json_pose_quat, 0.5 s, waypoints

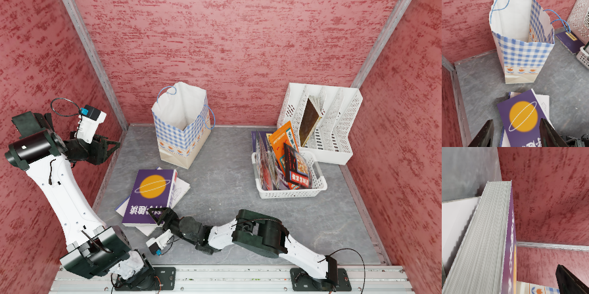R 202 301 64, 44 89 -7, 0 8 100, 84. L 301 390 378, 74 -35 -57, -43 -91 1, 46. Camera -132 62 885, 64 -1 -77, 0 -100 2
{"right": {"position": [0.202, 0.301, 0.064], "rotation": [0.167, 0.153, 0.716, 0.660], "gripper": 0.084}, "left": {"position": [0.301, 0.390, 0.378], "rotation": [0.104, 0.866, -0.191, 0.449], "gripper": 0.046}}

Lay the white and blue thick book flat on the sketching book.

{"right": {"position": [0.200, 0.296, 0.034], "rotation": [0.140, 0.176, 0.783, 0.580], "gripper": 0.085}, "left": {"rotation": [0.105, 0.867, -0.189, 0.449]}}
